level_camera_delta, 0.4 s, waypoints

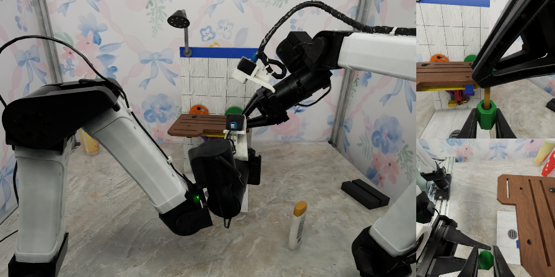R 77 196 542, -80 60 5, 6 0 100, 17. L 76 255 535, 25 -9 96, 97 -3 -25, 19. Camera 484, 0 40 92, 100 -1 0

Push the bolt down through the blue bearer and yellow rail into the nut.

R499487502502499502485 L498518502499497505487
